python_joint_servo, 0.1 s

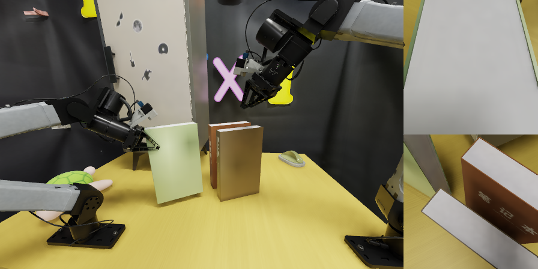R joints 63 86 108 -71 4 4, 177 -80 347, 37 56 -74, 84 -55 0, 57. L joints -29 36 44 -46 30 21, 146 224 229, 35 -77 -53, -91 -42 2, 39. Camera -307 12 384, 96 12 -26, 11 -99 -5
right.servo_j([1.100, 1.497, 1.885, -1.231, 0.078, 0.079])
right.gripper.move(0.057)
left.servo_j([-0.499, 0.630, 0.762, -0.804, 0.532, 0.361])
left.gripper.move(0.039)

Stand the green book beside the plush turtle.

right.servo_j([1.247, 1.347, 1.566, -1.066, 0.283, 0.260])
right.gripper.move(0.060)
left.servo_j([-0.546, 0.560, 0.781, -0.847, 0.288, 0.199])
left.gripper.move(0.000)
